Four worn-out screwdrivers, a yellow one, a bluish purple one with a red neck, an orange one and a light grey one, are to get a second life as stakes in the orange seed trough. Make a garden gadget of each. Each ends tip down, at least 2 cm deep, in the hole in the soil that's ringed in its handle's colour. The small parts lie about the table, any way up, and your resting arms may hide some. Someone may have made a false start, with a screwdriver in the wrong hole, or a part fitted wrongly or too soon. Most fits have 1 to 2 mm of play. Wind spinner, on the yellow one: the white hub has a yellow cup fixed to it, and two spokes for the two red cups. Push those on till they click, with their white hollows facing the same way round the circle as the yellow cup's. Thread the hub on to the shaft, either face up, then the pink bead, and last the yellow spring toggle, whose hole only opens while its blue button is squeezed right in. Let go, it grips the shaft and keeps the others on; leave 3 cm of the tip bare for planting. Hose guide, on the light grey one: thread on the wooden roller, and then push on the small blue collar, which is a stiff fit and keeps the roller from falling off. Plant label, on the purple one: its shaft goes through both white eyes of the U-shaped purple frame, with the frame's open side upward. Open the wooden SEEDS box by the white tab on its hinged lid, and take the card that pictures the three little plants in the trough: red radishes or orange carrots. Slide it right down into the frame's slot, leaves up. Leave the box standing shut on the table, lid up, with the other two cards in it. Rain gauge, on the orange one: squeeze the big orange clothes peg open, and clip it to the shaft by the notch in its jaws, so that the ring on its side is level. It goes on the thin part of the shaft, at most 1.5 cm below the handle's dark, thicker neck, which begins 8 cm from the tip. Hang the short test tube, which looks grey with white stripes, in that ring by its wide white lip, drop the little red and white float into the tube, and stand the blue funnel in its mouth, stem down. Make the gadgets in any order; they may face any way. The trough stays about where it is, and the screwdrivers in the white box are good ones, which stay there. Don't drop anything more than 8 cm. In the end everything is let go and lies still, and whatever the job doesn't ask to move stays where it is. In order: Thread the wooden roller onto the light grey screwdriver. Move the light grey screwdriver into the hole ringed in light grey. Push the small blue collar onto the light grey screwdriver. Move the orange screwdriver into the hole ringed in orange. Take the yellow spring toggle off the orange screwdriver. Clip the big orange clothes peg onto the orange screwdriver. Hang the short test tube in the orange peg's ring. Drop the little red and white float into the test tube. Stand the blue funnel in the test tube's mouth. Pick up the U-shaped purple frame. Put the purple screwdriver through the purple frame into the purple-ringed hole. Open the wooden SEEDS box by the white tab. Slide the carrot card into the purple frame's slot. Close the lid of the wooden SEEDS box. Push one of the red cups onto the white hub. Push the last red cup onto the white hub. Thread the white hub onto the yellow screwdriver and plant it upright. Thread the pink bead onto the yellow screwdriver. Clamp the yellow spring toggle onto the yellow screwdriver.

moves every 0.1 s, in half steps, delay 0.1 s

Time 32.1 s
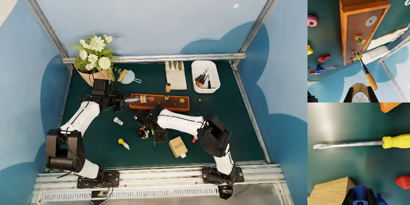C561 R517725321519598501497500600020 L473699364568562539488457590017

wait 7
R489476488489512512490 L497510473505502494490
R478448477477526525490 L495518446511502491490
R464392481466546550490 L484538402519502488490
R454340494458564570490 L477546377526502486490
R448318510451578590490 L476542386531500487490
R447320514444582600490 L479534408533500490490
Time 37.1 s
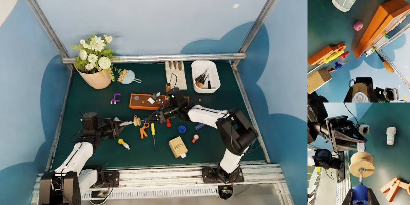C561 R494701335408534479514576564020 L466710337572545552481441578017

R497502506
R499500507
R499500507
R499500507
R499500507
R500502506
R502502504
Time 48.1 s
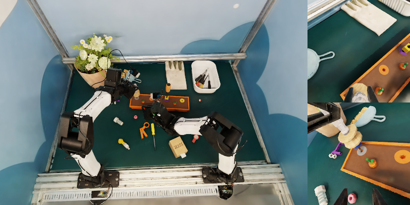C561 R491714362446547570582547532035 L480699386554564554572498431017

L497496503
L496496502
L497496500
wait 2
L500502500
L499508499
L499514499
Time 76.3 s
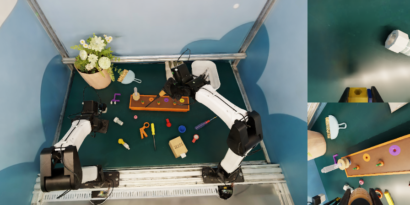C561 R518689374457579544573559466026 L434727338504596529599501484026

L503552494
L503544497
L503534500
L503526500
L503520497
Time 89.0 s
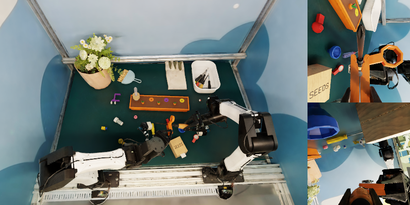C561 R541707328410539480509473404026 L523695319563541566531409527022

L499504510
L502502504
hold
hold
hold
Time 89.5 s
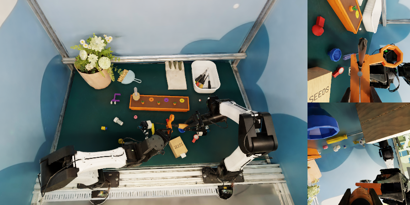C561 R541707328410539480509473404026 L523696321563542566531409528022

hold
L500500500501500499514
L500500500500500500514
L500500500500500500513
hold
hold
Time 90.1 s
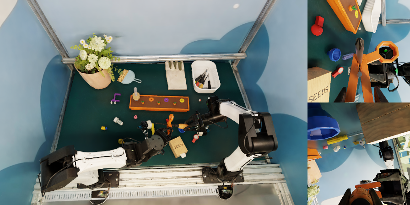C561 R541707328410540480509473404026 L523696321563541566531409527035

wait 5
L500500500500500500505
L500500500500500500505
hold
hold
hold
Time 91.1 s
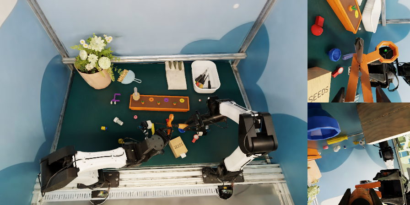C561 R541707329410540481509473404026 L523696321563541566531409527039

hold
L491496495
L482490487500496500500
L475484459505512507500
L468478431511528515500
L454482464521538527500
L444492508529542537500
L427514569536538546500
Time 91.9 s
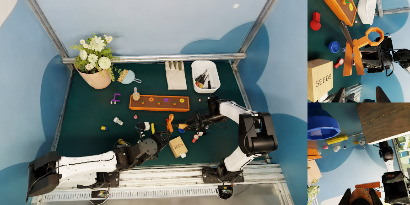C561 R541707329410540481509473404026 L517689317569539561539409515039

L418528593542538552500
L421538599544542553500
L428540594546546553500
L437548594546546550500
L442550593545544546500
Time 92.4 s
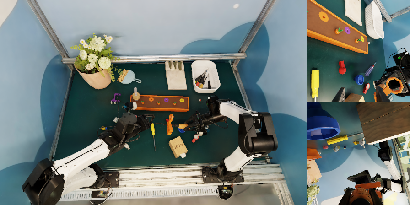C561 R541707329410540481509473404026 L498696340562547563564423494039

R496490507514490491490 L448546593543540539500
R492478515527480482490 L451538596543536533500
R489464530547468469490 L463522588539532525500
R488452537561458463490 L471506582539526519500
R477436555579444455490 L486492563533520511500
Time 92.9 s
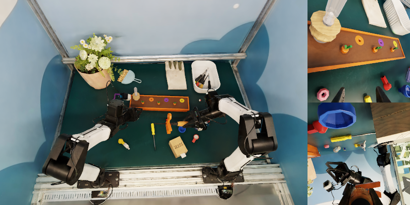C561 R540704333416549479516486402026 L483712359558555560579444475040

R468426568592432449490 L492488547526516507500
R457422583603422443490 L503480530520512502500
R455432591606418440490 L507476520516508501500
R459452598604418433490 L511476512513506498500
R463460604607420430490 L509478511508504497500
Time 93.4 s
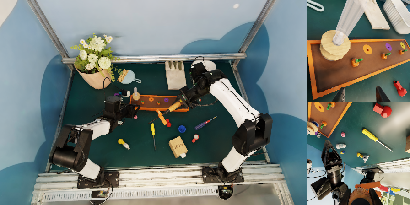C561 R527683348440580491559536428026 L480714365559552562580451465040

R461462611610420427490 L508480510508504497500
R462458617614422425490 L509480508507504495500
R451460623614428425490 L506484508506502497500
R441462627614434428490 L503490506
R438478622602446438490 L503496503
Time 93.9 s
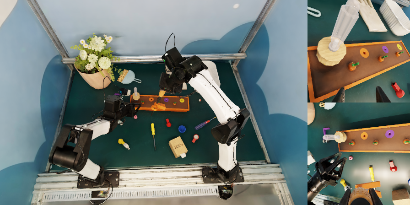C561 R513672365468591527594534495026 L481712366561549562579451462040

R432490619595458451490
R441508606578474468490
R447522595566484481490
R464526575549494493490
R472518561541498502490
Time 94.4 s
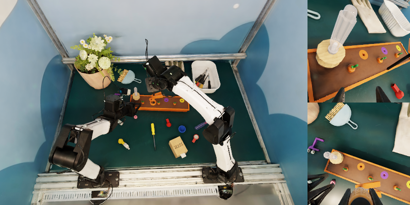C561 R502682376481583552595504530026 L481711366561549563579451462040

R480496549537502510490
R482478541535504512490
R485480535527504509490
R483478533523504507490
R486480530520504505490
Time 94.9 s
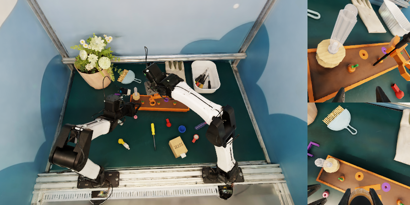C561 R501687380479578559595502532026 L481712366561549563579451462040

R489480527519504503490
R490480526519504503490
R490480526517504502490
R491482522516504503490
R491482519513502504490
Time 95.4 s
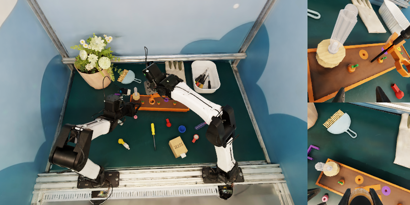C561 R500687381479576562595501531026 L481712366561549563579451462040

R494488513509502502490
R496494507
hold
hold
hold
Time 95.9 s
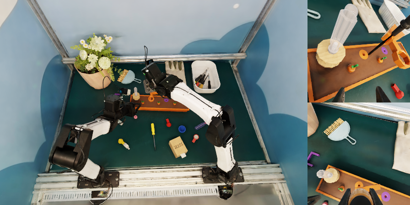C561 R500685383479572566595500530026 L481712366561549563579451462040

hold
R500502500501500501490
R499502501506500503490
R499504501509500502490
R500502497510500504490
R500494497509500505490
R505498494504500504490
